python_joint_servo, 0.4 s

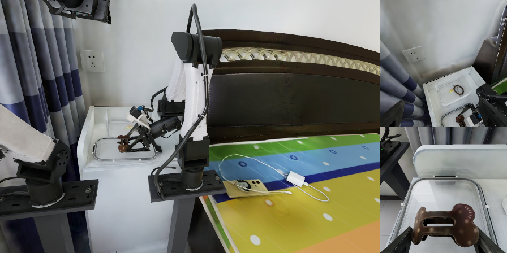R joints 6 101 33 -20 -63 -86, 207 -7 37, -8 89 -45, 100 8 -2, 72. L joints -21 55 86 -57 -1 0, 248 89 422, 85 -31 -43, -34 -94 0, 92. Camera -413 -2 431, 84 -31 -44, -28 -95 14
right.servo_j([0.100, 1.765, 0.581, -0.355, -1.101, -1.506])
right.gripper.move(0.072)
left.servo_j([-0.372, 0.959, 1.502, -0.992, -0.014, -0.001])
left.gripper.move(0.092)

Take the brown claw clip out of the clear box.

right.servo_j([0.098, 1.658, 0.619, -0.489, -1.106, -1.509])
right.gripper.move(0.067)
